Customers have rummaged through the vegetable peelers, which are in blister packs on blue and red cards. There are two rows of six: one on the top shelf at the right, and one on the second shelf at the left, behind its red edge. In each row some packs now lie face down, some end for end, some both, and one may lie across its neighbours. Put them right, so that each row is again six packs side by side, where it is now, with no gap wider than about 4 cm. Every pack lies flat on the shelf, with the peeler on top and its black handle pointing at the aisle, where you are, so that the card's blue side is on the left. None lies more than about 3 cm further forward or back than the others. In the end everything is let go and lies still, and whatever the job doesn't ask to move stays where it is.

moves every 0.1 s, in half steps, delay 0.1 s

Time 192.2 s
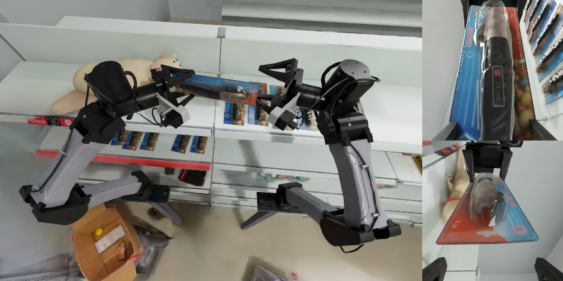C560 R531584343405499532501400500091 L490587344592500539504600491061

R494516466496480498500 L507554480439498486490
R497516478494486498500 L511558485435498486490
R497514484494490498500 L511562487433496488490
R497512486496492498500 L511564487433496488490
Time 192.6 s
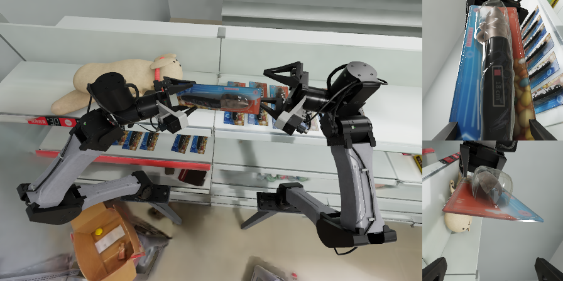C560 R531585339404499526501400500091 L491592338594502534510594467061

R499510490496494498500 L509560483433496488490
R500508494 L507560484433494488490
R500504496 L507560482433494490490
L505562480433494490490
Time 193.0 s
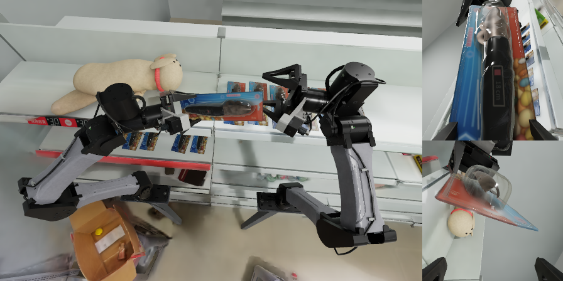C560 R531586338403500523500400502091 L494599334595506530514580442061

L501562478433494490490
L496564476433494492490
L494564470435494492490
L492568468435496494490
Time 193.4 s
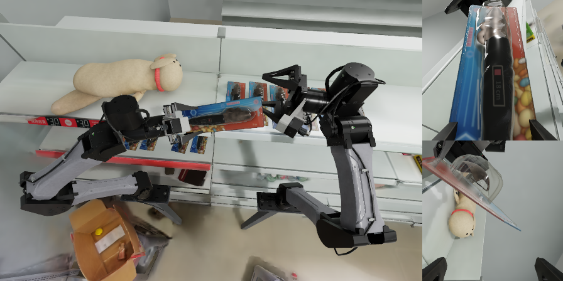C560 R531586338403500523500400502091 L494605328596509526516560421061

L491576460436500496490
L493578458436502498490
L501588458438504504490
L508594461442504510490
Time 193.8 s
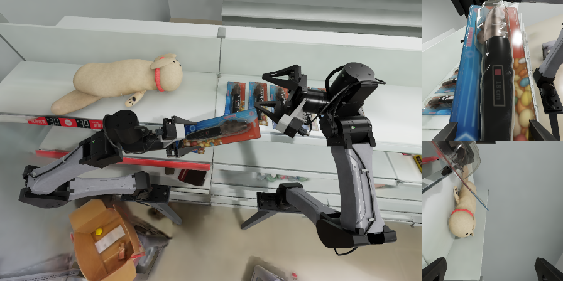C560 R531586338403500523500400502091 L493614317598511516511532406061

L511582477455500513490
L517588485461496518490
L519588489465494520490
L525604488465496524490
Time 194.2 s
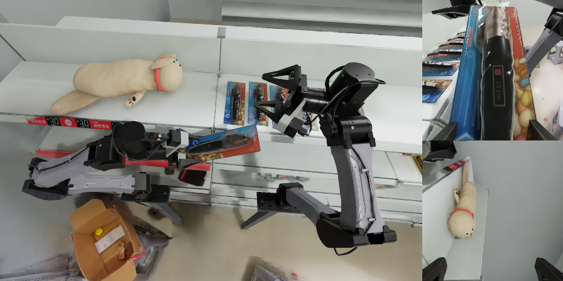C560 R531586338403500523500400502091 L495624312598519509506514401061

L520584497473494520490
L522586501475492522490
L522586499477492521490
L524602496475492524490
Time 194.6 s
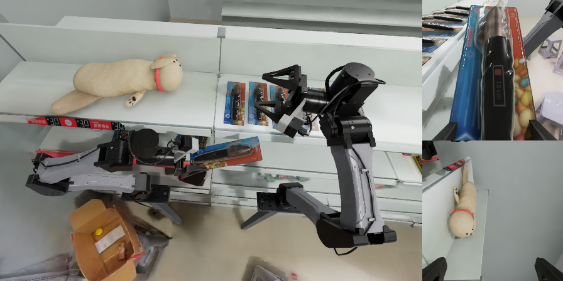C560 R531586338403500523500400502091 L498635311596529506505504400061

L520586501481492519490
L517580509483488517490
L515576515483484515490
L513590521483482517490
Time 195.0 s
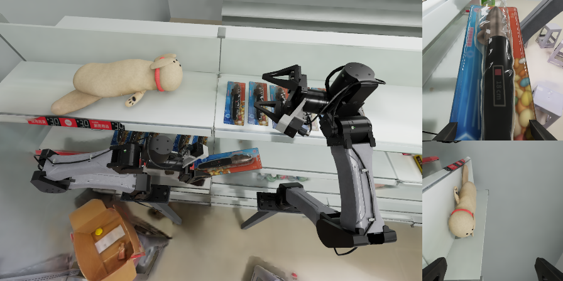C560 R531586338403500523500400502091 L501649310591542505508494400061

L511576519487482515490
L504576528489480515490
L500572538491474513490
L497586544489472515490
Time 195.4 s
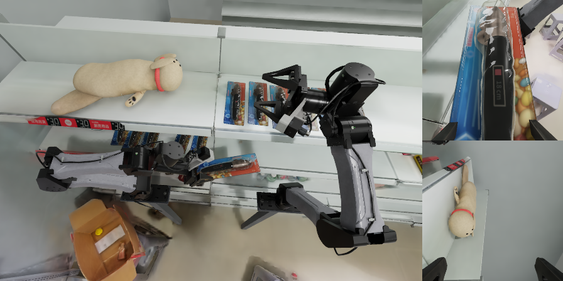C560 R531586338403500523500400502091 L502660311586551506513489401061

L496572538493474512490
L491572543495474510490
L487570547497470510490
L479580555497466510490
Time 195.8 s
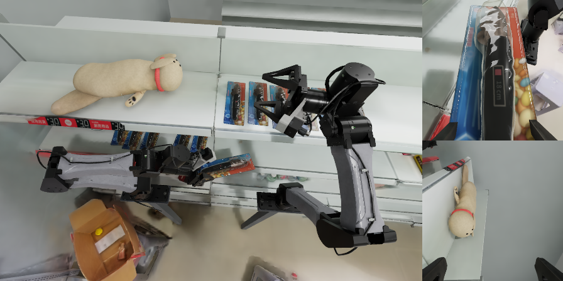C560 R531586338403500523500400502091 L501672316580559512524487404061

L483564545497472510490
L477562552501468508490
L472560558502466506490
L462570567502460508490
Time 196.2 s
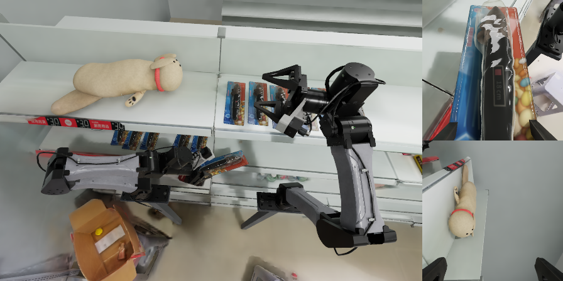C560 R531586338403500523500400502091 L498682322574564520536487408061

L455564575504454506490
L453554581508452503490
L460536571508458499490
L457526575512454497490
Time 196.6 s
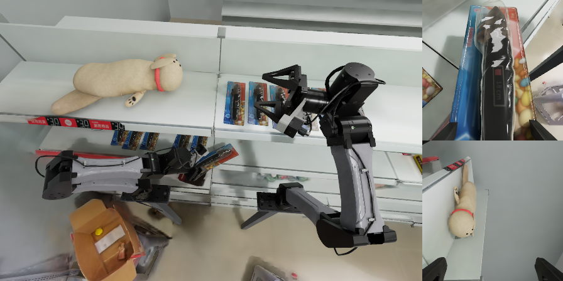C560 R531586338403500523500400502091 L492691331567566534553490416061

L449522577514450497490
L456520563512458499490
L446516564514456499490
L440512568516452497490
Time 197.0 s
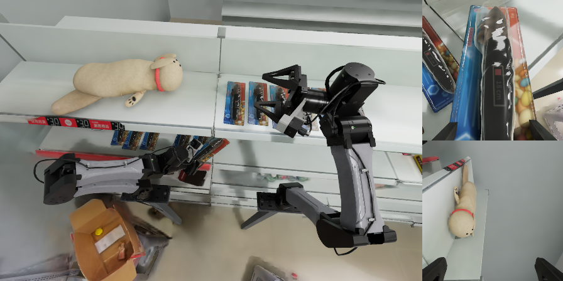C560 R531586338403500523500400502091 L487694340560564549568493427061

L423512575518442495490
L417508575518438495490
L414502570518440493490
L416498563518444493490
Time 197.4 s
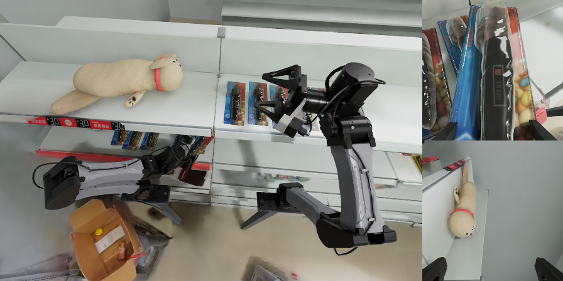C560 R531586338403500523500400502091 L478696349547560565583496444061

L425500551516452493490
L432502540512460495490
L440504532510468497490
L443506526508472498490
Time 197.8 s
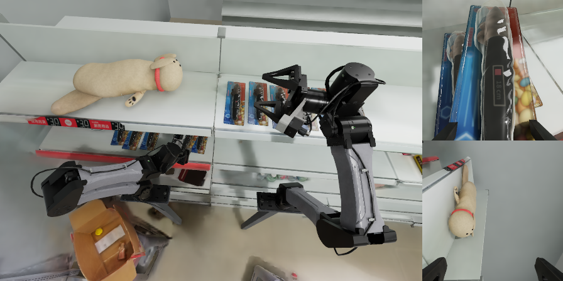C560 R531586338403500523500400502091 L469696357534555576592496462061

L451508519506476500490
L457508517504478500490
L461508514504480502490
L463510512504482502490
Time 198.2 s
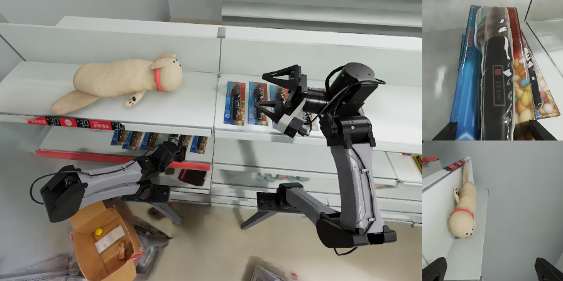C560 R531586338403500523500400502091 L464695360528554580595495470061

L463512510504482502490
L461512510502482502490
L464512508502484502490
L470510506502486502490
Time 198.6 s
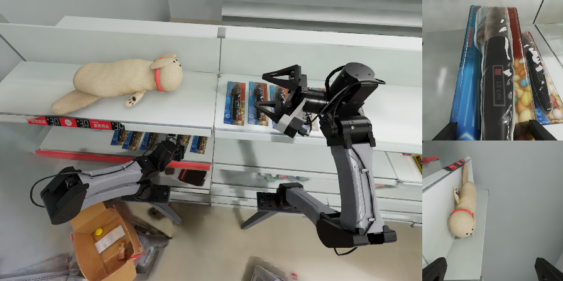C560 R531586338403500523500400502091 L462696361525553581596495474061

L478510501502490502490
L480510501502490502490
L480510501502490502490
L480510501502490502490
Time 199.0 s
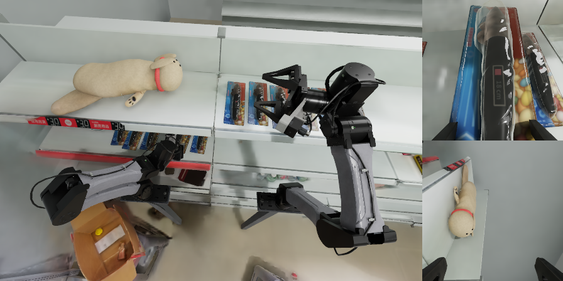C560 R531586338403500523500400502091 L461696361524553581597495475061

L482508501502492502490
L486504503502494502490
L492500502
hold
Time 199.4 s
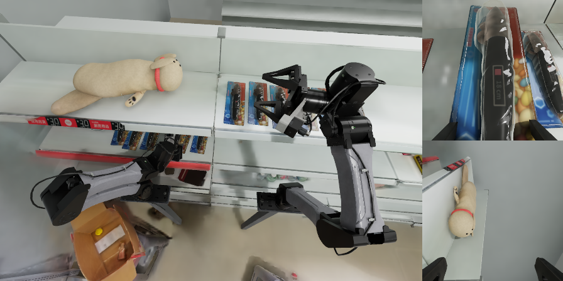C560 R531586338403500523500400502091 L459697361520553582598496479061

hold
hold
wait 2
L475502512498494500490
L445504523498486500490
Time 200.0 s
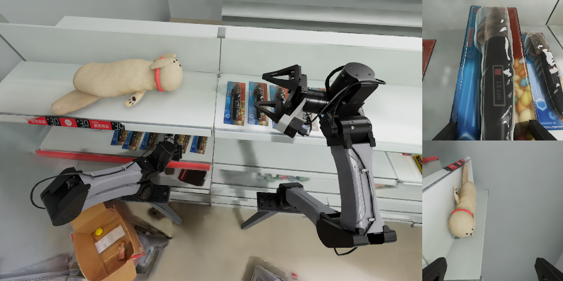C560 R531586338403500523500400502091 L458697362519552583598496480061

L434508528496484500490
L438504526496500506490
L445498523497514510490
L473494516499522510490
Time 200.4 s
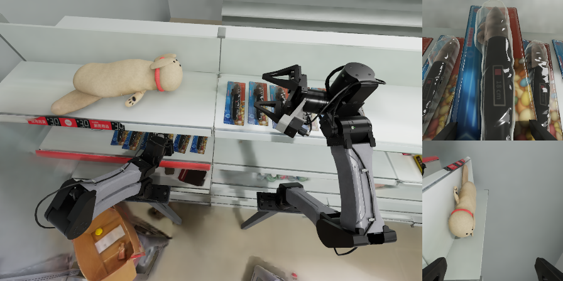C560 R531586338403500523500400502091 L443697367504553585600496497061

L506496504500512506490
L532500496500502502490
L524500496502482500490
L502496502506462498490
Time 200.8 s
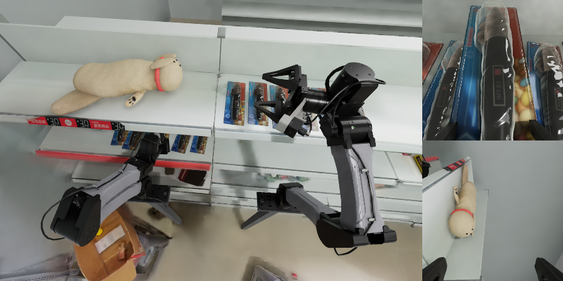C560 R531586338403500523500400502091 L441697368504552585600499496061

L493500516502474496490
L494494532502492494490
L503486546505512492490
L521484549505530492490
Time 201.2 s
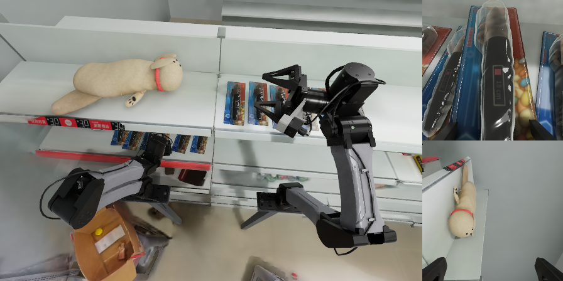C560 R531586338403500523500400502091 L439701368493556582600501508061

L535482546508544494490
L541482542510550495490
L542494527504542496490
L541506513496534498490
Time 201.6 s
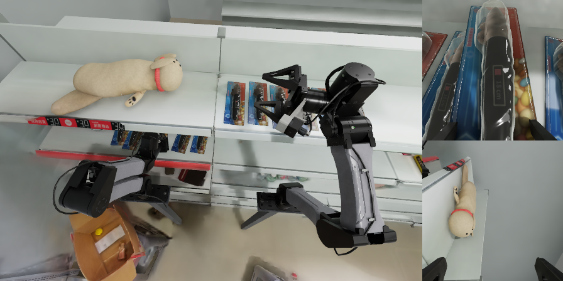C560 R531586338403500523500400502091 L437702373501556583600499499061

L538512504492526499490
L528514502492520499490
L522512503492516499490
L520512505492514499490
